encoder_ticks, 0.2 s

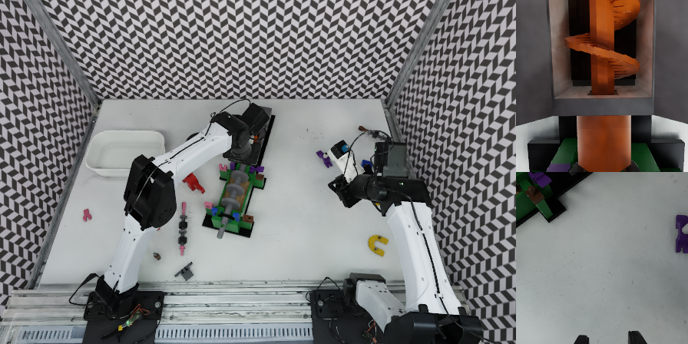R joints -5 59 55 -51 -24 -32, 267 -255 192, 53 37 -76, 58 -82 1, 21. L joints -40 133 122 -61 -9 -23, 418 -12 83, 31 -8 -95, -27 -96 0, 22. Camera -119 -39 880, 52 -1 -85, -1 -100 1
1993,2717,2670,1464,1770,1679,21,1595,3565,3431,1353,1948,1781,22

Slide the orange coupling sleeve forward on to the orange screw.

1993,2717,2670,1464,1770,1679,21,1591,3548,3428,1332,1946,1777,22
